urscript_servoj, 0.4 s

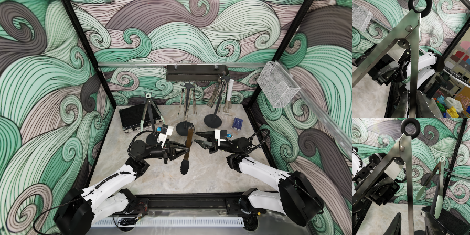R joints 28 73 30 68 -51 9, 222 -36 333, 13 95 27, 96 -19 20, 31. L joints -37 60 32 46 52 -48, 156 19 347, -2 -98 20, -84 12 53, 11. Camera -130 60 887, 65 0 -76, 0 -100 0
servoj([0.4910, 1.2673, 0.5306, 1.1826, -0.8926, 0.1537]) # right
rq_move(172) # right
servoj([-0.6415, 1.0414, 0.5554, 0.8089, 0.9144, -0.8410]) # left
rq_move(224) # left

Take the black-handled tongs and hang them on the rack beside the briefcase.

servoj([0.3520, 1.2070, 0.4367, 1.3285, -1.0301, 0.2950]) # right
servoj([-0.3838, 0.8701, 0.5240, 0.7519, 1.0720, -0.9207]) # left
rq_move(255) # left
